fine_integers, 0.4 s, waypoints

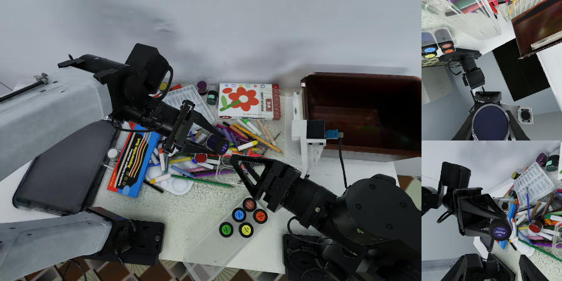R 149 -30 207, 53 81 -26, 21 -41 -89, 59. L 192 24 181, -22 -88 -42, 84 -39 37, 33. Camera 50 2 557, 36 8 -93, 8 -100 -5
14937,-3015,20671,-18791,1601,-6905,5902,19220,2447,18082,19120,9273,-8691,3313

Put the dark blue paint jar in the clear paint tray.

15741,-1194,20884,-19227,1705,-6272,5962,18158,2693,18705,18318,9881,-9639,2290
